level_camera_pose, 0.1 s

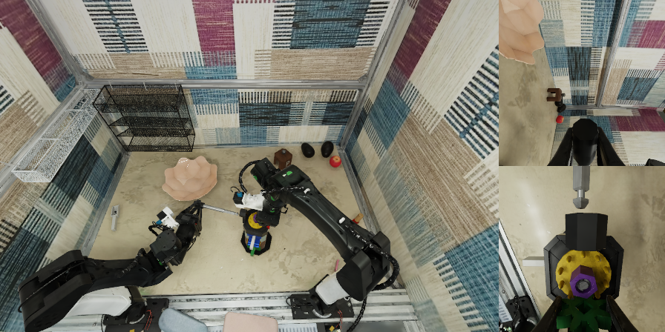R 39 696 358, -23 97 7, 25 -1 97, 42. L -185 704 411, 27 -2 96, 0 -100 -2, 20. Camera 893, -1 77 64, 100 1 0
R510674340477597507525499597042 L454676353527498596500400498020

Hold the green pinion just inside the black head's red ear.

R510673339477597509525497597031 L454674353526496596499400496007
